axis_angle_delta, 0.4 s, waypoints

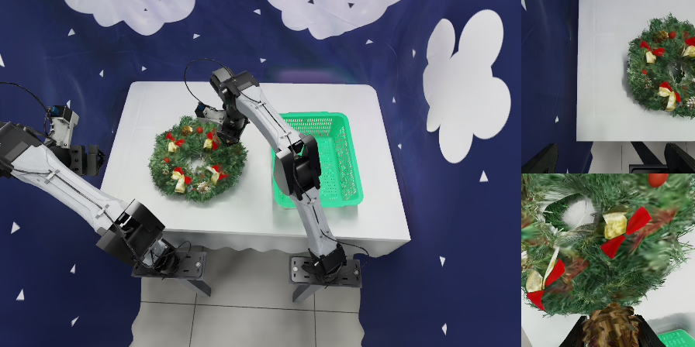R 362 73 148, 1 22 -98, 96 -28 -6, 41. L 186 397 307, 55 -1 -83, 0 -100 1, 92. Camera -171 -43 953, 46 2 -89, 4 -100 1

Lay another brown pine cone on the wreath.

right position: 1.2 0.5 -1.5; rotation: -0.32 -0.46 -0.83 5.0; gripper: 0.0
left position: 0.0 0.1 0.0; rotation: -0.29 0.87 0.40 0.7
